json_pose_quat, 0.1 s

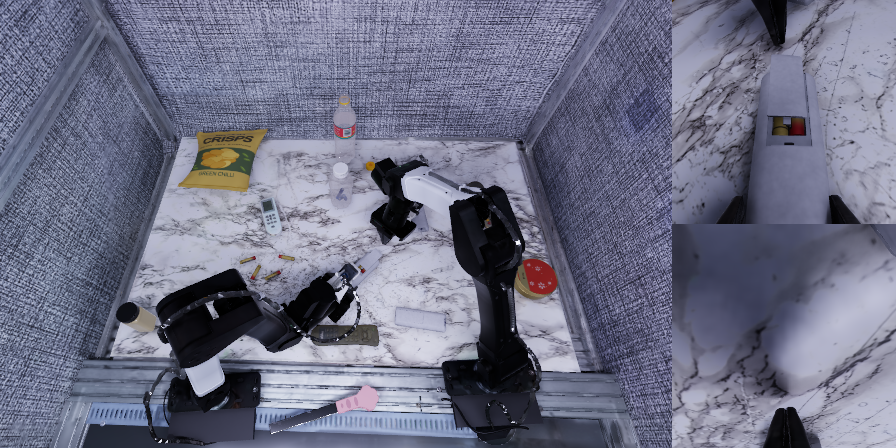R 352 -117 25, -13 15 -98, -73 -68 -1, 0. L 233 1 19, 63 -57 -54, -73 -66 -15, 44. Camera -100 20 882, 51 0 -86, -5 -100 -3
{"right": {"position": [0.352, -0.117, 0.025], "rotation": [0.043, -0.912, 0.398, 0.090], "gripper": 0.000}, "left": {"position": [0.233, 0.001, 0.019], "rotation": [0.131, 0.785, -0.389, 0.464], "gripper": 0.044}}

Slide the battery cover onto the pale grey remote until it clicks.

{"right": {"position": [0.351, -0.118, 0.025], "rotation": [0.041, -0.912, 0.398, 0.091]}, "left": {"position": [0.238, -0.004, 0.037], "rotation": [0.021, 0.738, -0.435, 0.516], "gripper": 0.020}}
